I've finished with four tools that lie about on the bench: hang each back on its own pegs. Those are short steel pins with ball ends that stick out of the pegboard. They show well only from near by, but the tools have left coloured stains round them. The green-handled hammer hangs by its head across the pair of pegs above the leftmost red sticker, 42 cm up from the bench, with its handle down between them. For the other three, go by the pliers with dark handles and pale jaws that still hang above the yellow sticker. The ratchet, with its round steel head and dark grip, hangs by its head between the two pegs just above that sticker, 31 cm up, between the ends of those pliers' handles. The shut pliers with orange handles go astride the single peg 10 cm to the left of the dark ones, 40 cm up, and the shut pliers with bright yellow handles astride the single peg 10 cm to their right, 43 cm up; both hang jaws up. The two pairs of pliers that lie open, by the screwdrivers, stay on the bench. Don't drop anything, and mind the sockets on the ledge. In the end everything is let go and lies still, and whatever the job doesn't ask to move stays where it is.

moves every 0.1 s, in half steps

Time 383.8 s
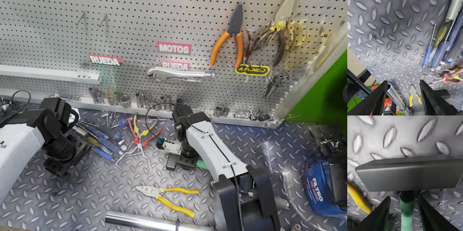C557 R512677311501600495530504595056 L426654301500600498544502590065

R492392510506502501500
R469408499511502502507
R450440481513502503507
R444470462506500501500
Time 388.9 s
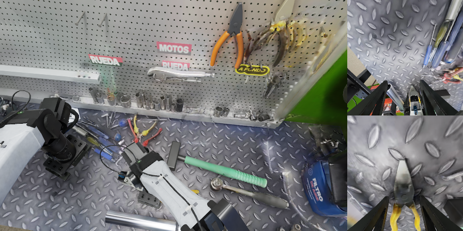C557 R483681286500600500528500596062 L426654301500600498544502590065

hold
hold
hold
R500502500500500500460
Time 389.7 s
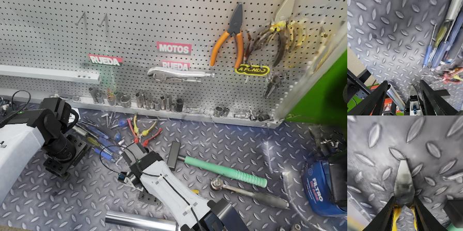C557 R483681286500600500527500596038 L426654301500600498544502590065

R500502500500500500464
R502476500
R502450500
R507424511508506508490
R508400527521512518490
R504392536528512522490
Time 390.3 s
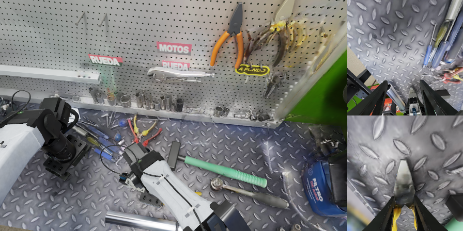C557 R486677284501600499527501596038 L426654301500600498544502590065

R518378541533516525490
R530380546535520525490
R541386544532522523490
R546388545532522523490
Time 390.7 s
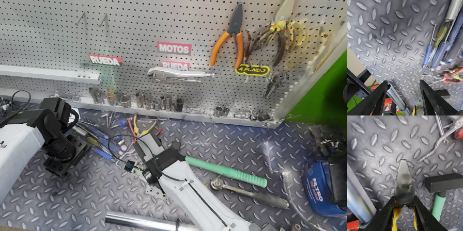C557 R490666290492599512535491593038 L426654301500600498544502590065

R548386544534522523490
R548384544534522523490
R532406531527516518490
R532406531527516518490
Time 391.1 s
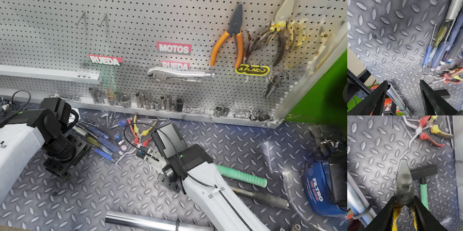C557 R497656296486596525544483588038 L426654301500600498544502590065

R538404532527518520490
R550392536532522521490
R552380539537524524490 L528500504501498498500
R550376536537522526490 L555500507
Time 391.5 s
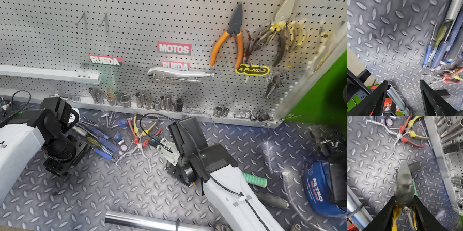C557 R504647302483591538553476581038 L427654301500600498544502590065

R551380531533522527490 L578498510503494495500
R552384529533522527490 L587498512503492495500
R550384527533520527490 L586496515503488495500
R549382525533520527490 L585496519505488495500
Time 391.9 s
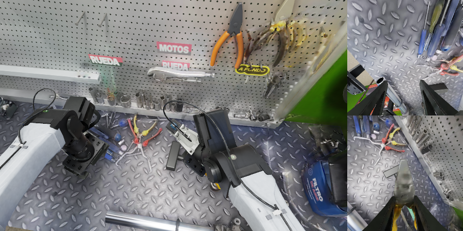C557 R513636308481584551564471571038 L440653301501600500544500590065

R532402513526514523490 L557500515503488495500
R532398513528514522490 L557506515501488496494
R537388518531514526490 L566508517501490496494
R549374523536518529490 L583510521501492496500
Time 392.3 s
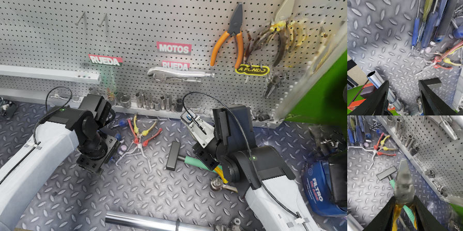C557 R520630312480578559572471564038 L450651303503600502542497591060

R536386514532514523490 L561512516499492496500
R532380513534512523490 L559512515499490496500
R536372514537512524490 L565510515499490496500
R546360520539514528490 L583510519501492496500
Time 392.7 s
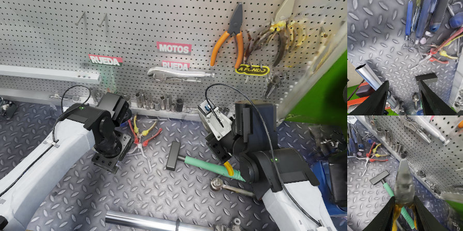C557 R527624315479572567578471555038 L460651305504600504540495592060

R536370512536512522490 L563514516499492496500
R532362513538512522490 L561516514500490498500
R534348514542512523490 L565516515498490499500
R527356510540510519490 L554514512498492499500
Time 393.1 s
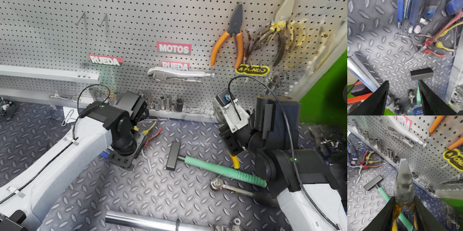C557 R534618319481565573584473546038 L470651307506600505538493592060

R535348508541512519490 L556516511498492499500
R521364501537508516490 L539516509498492500500
R530350507541512519490 L554518512498494500500
R539342509543514518490 L563522514498494500500
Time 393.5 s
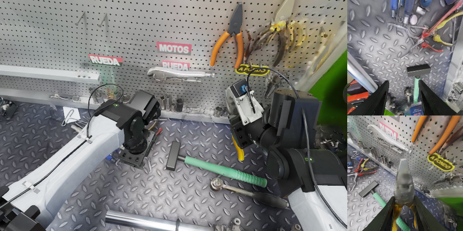C557 R540612322483558579589474538038 L477651308507600506535492593060

R530352503541510517490 L550522511498494500500
R534348504541512517490 L551522508496494501500
R518368496534508514490 L537518510497494503500
R529354501539512515490 L550522511497494503500
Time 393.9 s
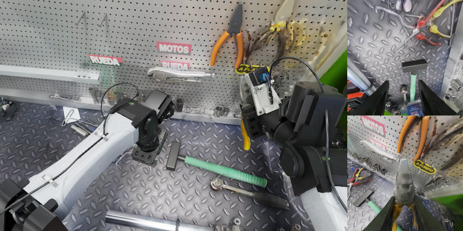C557 R545604326486550585592476530038 L484651310508599507534490594060

R539346507541514517490 L560526510497494503500
R550338511544518520490 L568530511495492503500
R536364506537512516490 L549528507495494505500
R532376507535512518490 L547530507495492505500
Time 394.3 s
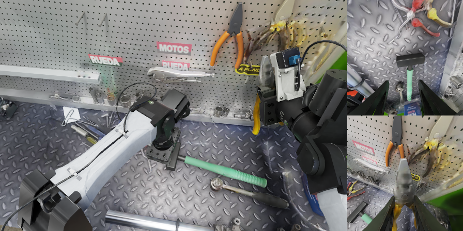C557 R552591329491538592596478518038 L494653312509599507532490594060

R537378510533514519490 L551530508495492505500
R546366514538516522490 L564532509495494505500
R552354512542518521490 L561542506492494508500
R553352508542518523490 L553546506492494510500
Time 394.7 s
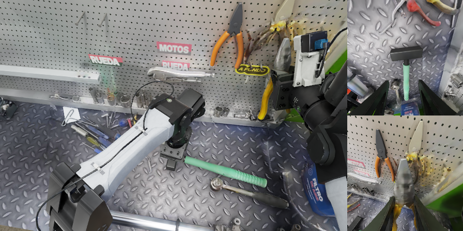C557 R560583334497527596598484507038 L503654313508600505531492595060

R550360504540518521490 L545546506492494510500
R536382496533514517490 L530540503494496510500
R534394494532512513490 L523536501494496510500
R534398494531510511490 L516536500494498510500
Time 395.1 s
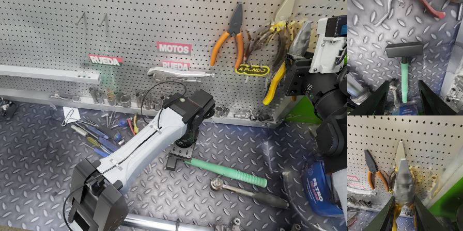C557 R565576338501518598600491500038 L508657314505600503530495595060

R538400495533510509490 L516538500494498510500
R535402490530510507490 L516540498492498510500
R526404488528508506490 L514538497492498510500
R521404485526506504490 L514536499494500508500
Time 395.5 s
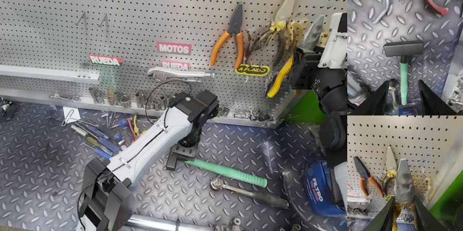C557 R570575341505513599600495496038 L510659315503600501529498596060

R521402483528506504490 L512536497496500507500
R520400481528506504490 L511536495496500507500
R518402481528506504490 L511536493494500508500
R516404482527506502490 L511536495494500510500
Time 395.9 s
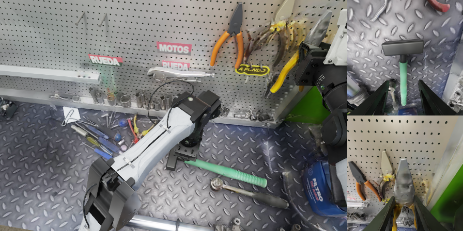C557 R573573342506510599600497494038 L511659315503600500529499596060

R513406478525506500490 L509534496496500507500
R509410475523504501490 L507532494496500507500
R508408473523504501490 L503530495496500507500
R506408474523504501490 L503530495497500507500
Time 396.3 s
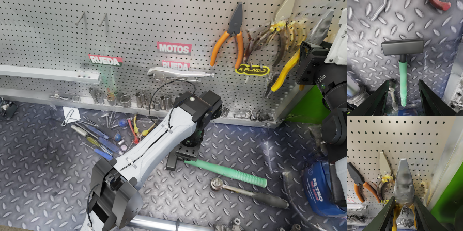C557 R574573343507509599600498493038 L511660315502600500529500596060

R506408474522504499490 L503530495496500507500
R506408474522504499490 L501528494496500507500
R504420474520504499490 L501520496
R501444479514502499490 L500506498
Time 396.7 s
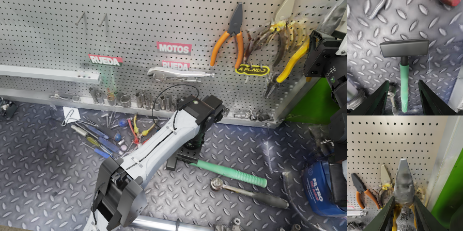C557 R575565342509502600600498492038 L512664314499600498530503596060

R498468482506500501490
R496474482
R494476485
R493482487
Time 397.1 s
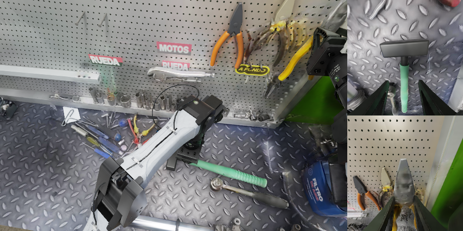C557 R575563341509501600600499491038 L512664314499600498529502596060

R494486491
R497494497
hold
R499506502
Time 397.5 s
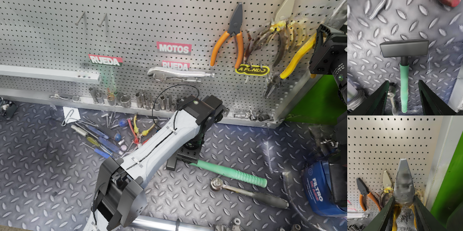C557 R575561340509499600600498491038 L512664314499600498529502596060

R499506502
R499506502
R499506502
R500506502
R500506502
R500506502
R500506502
R500506502
R500506502
R525504517 L505526497
R549502532500500498490 L509552494500502498500
R565502548 L508566492
R569518564 L506554492
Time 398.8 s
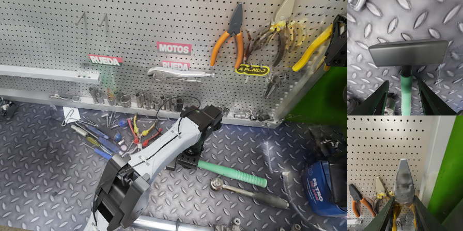C557 R582556342511496599599498489038 L512676313497600496530505595060

R545538576492496500490 L506534499
R525546578492496500490 L507520503505500495500
R511548571494496499490 L507504503505500495500
R507546562 L505494503
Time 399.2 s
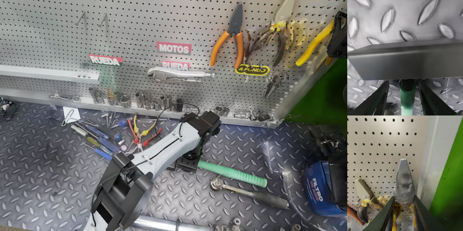C557 R588561351511499599599498489038 L512681312498600497531504595060

R503546555 L504494501
R500546551 L504494501
R498540546 L504494501
R498550544 L504494501
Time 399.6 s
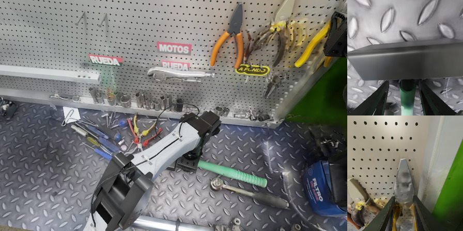C557 R589562353511498599599498489038 L512681312498600497531504595060

R498556542 L504494501
R497564540494498499490 L504494501
R499566537492498500490 L502494501
R500574535490498500490 L502494501
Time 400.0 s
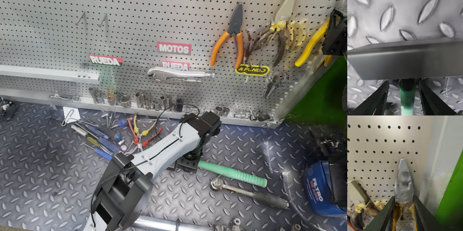C557 R588562354510494599599497490038 L512681312498600497531503595060

R502580533488498501490 L502494501
R502586533488498501490 L502494501
R503582528488500501490 L502494501
R504566524490500500490 L500494502
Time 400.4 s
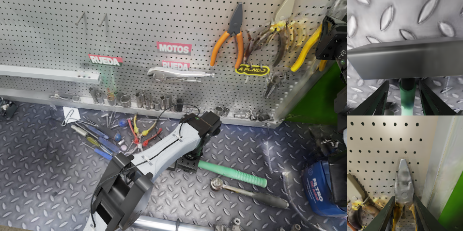C557 R587567356508496600600498491038 L512681312498600497531503595060

R505554521490502500490 L500494502
R504544518492502500490
R504542518492502500490
R504544518492502500490
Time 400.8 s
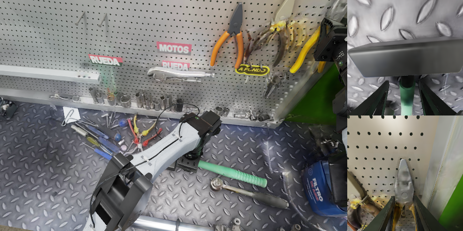C557 R587568356508496600600498492038 L513680312499600498531503595060

R504542518492502500490
R506536515494502499490
R505528513
R507524511
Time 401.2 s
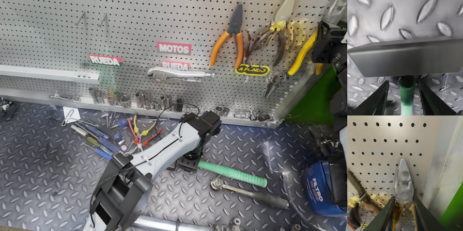C557 R587570357508498600600497492037 L513680312499600498531503595060

R505524511
R507524511
R507524511
R507524511
R507524511
R507524511
R505524511
R507524511
R507524511
R507524511
R507524511
R507524511
R507524511
R507524511
R507524511
R505524511
R507524511
R507524511
R507524511
R505524511 L500502500500500500460
R507524511 L500502500500500500460
R507524511 L500502500500500500462
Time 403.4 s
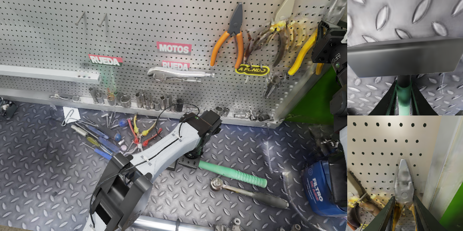C557 R587570357508498600600497492037 L513680314499600500530500595027

R507524511 L497502495496502501473
R507524511 L497502497496502501474
R507524511 L499500496496502501474
R503518505495502505490 L499476496500502500490
R502512501496502511490 L501452496502500500490
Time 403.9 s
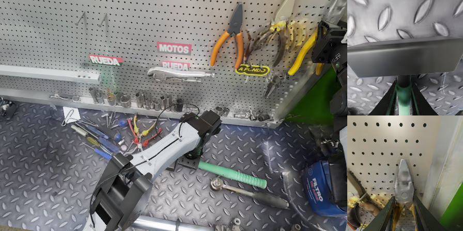C557 R587570357508498600600497492037 L512680313498600498531502595027

R501506498497502515490 L497424505511500495490
R500502492498502519490 L500396516522500491490
R500500492498502519490 L504390526530500487490
R498498492506502515490 L502362533538500485490
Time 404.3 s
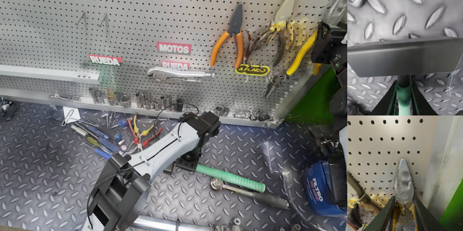C557 R587570357509498600600501491037 L510678310497600495531506595027

R499496494513502509490 L500340541545502481490
R498496492510502508490 L501354541543502484490
R500494490506502507490 L501370537540502486490
R498494490509502504490 L489374540541508490490
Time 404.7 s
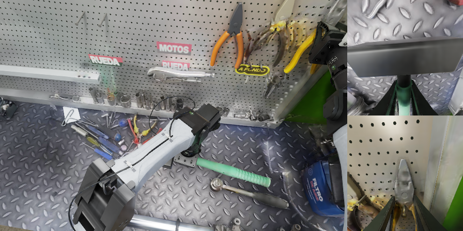C557 R587571358509492599600504491037 L510667311501600504531495595027

R498494492513502503490 L480368544546516495490
R498494492513502503490 L478364544547520497490
R500494490511502504490 L472346554551518500490
R500494490507502504490 L477364551547512497490
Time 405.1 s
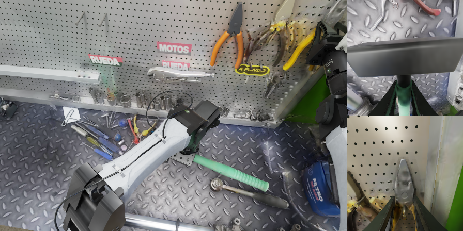C557 R587571358509483598600504491037 L508659313501599513540488591027

R500494492507502504490 L466360555548508503490
R500494492511502504490 L456352558551508506490
R500496492507502504490 L464360556548506503490
R501496494503500505490 L476366553547502497490
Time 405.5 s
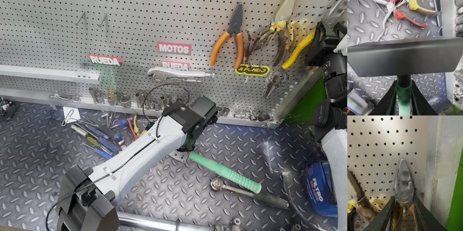C557 R587571358510479597600504491037 L503655315496598518545486588027

R501494494 L485372549544500494490
R501496494505500505490 L478356553549502497490
R501496494505500505490 L479362550547502497490
R501496496503500505490 L481364550544502496490
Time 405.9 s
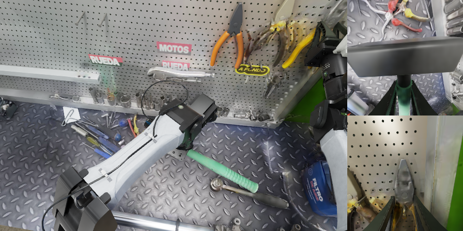C557 R587571358510477597600504491037 L502652316494597522548484586027

R501496498505502505490 L470346554551502498490
R501496496505502503490 L471352552549502497490
R500496498 L475360549547500497490
R500496498506500501490 L465344553551502500490
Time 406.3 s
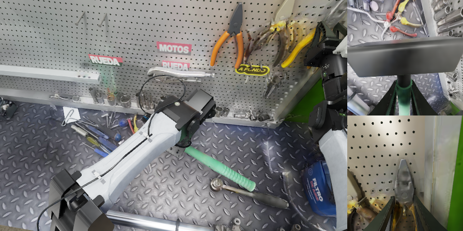C557 R587571358510475596599506491037 L500648318493596526551481584027

R500496498508500500490 L471352550549500499490
L474360545547500497490
L475364543546498495490
R500502502 L464346548551502500490
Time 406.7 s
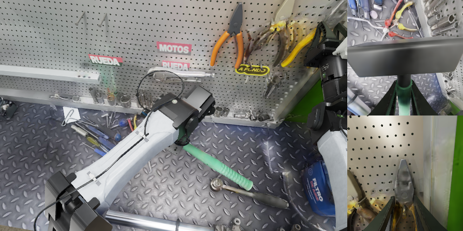C557 R587570357511473596599507491037 L499645320492595529553479582027

L466350545549500501490
L467356545549498499490
L473364541546496495490
R499506504 L463346544551500500490
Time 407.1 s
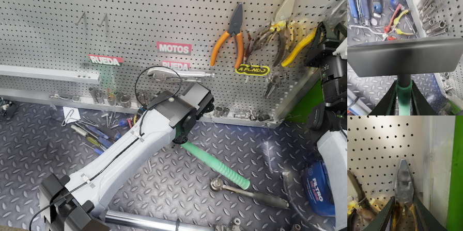C557 R588570357511472595599506490037 L497642321491594533555477580027

R499506504 L465350543549500501490
R499508504 L467354543549498499490
R499508504 L470360540547496497490
R497510507 L459342543553500500490
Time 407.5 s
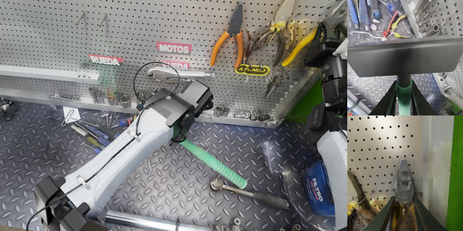C557 R588570357511472595599506490037 L496639322491593536558476578027

R497510507 L460346540551498500490
R499510506 L462350538549498499490
R499510506 L466360537549494497490
R497510507 L469366536547494497490
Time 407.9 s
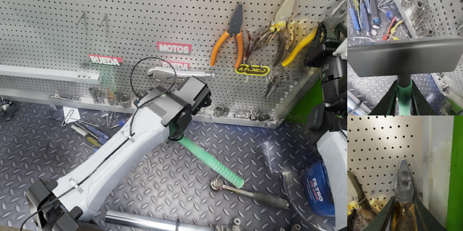C557 R588570357511472595599506490037 L494635323490592539560474576027

R497514507 L458344539552500502490
R497514507 L460346538551500500490
R499514506 L462346538551498498490
R500512508 L465352535550494496490
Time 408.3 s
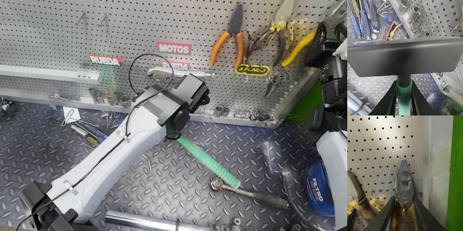C557 R588570357511471595599506490037 L493633324490591541563474573027

R498512509 L471362534549492497490
R498516509 L460340538553498500490
R498516509 L462342538553498500490
R500516508 L460354532549496501490
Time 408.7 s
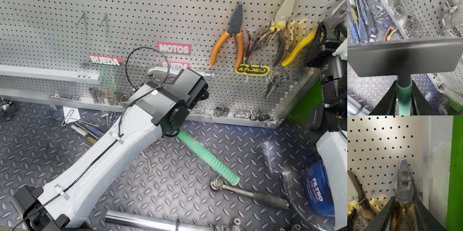C557 R588570357511471595599506490037 L492627326491587548565469569027

R498520509 L449350529550498504490
R498520509 L455370527545496506490
R500520510 L449356529547502509490
R500518510 L441340526552504512490
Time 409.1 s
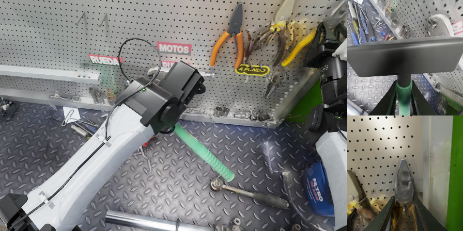C557 R587570357511471595599506490037 L490621328491584554569466564027

R500518510 L446348523550502511490
R500518510 L451360518547496505490
R500518510 L446354517547498509490
R500516508 L443342520552502512490
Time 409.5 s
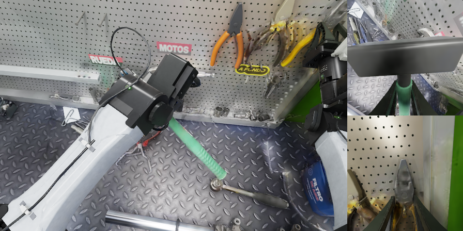C557 R587571357511471595599506491037 L487613329492579561574463557027

R502514508 L447352519547500509490
R501514506 L449364510543496506490
R501514506 L445352509545496510490
R501514506 L450364508543496506490
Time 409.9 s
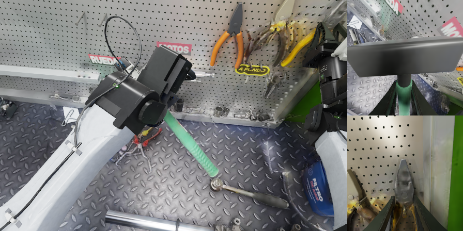C557 R587571357511471595599506491037 L485607331492575566578464550027

R501514506 L447350509547498509490
R501514506 L448358506546494503490
R501512506 L440340506551498508490
R501512506 L443354501547494505490
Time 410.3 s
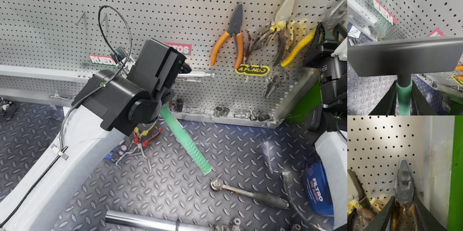C557 R587571357511471595599506491037 L483601332494569572582463543027

R501512506 L436342501550496511490
R501512506 L442362499545494508490
R501512506 L442358499545496510490
R501510506 L432348500549498515490
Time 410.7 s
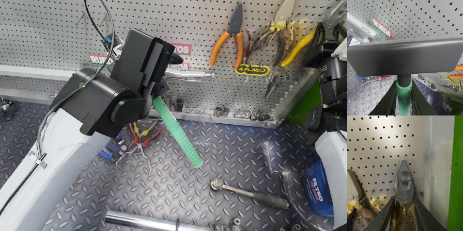C557 R587571357511470595599506491037 L480593334495562578586463535027

R501512506 L436362497544496512490
R501510506 L427352497546496514490
R501510504 L426356493545496516490
R501510504 L420348501550500519490
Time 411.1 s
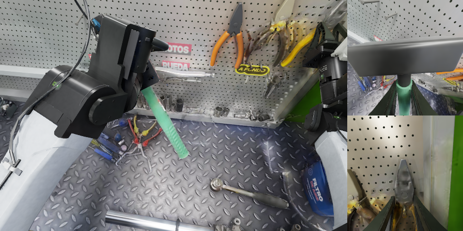C557 R587571357511470595599506491037 L475583337495553585590465526027

R501510504 L431368494543498515490
R501510504 L424370491543500517490
R501510504 L430378490541500515490
R501510504 L422380500543504518490
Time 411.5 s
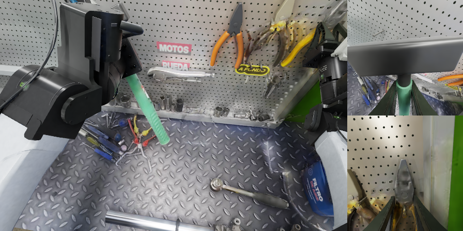C557 R587571357511470595599506491037 L467574340494542591594471519027

R501508504 L413382504546508522490
R501510504 L418388501544508520490
R501510504 L416398501542512523490
R501508504 L423404504543516525490
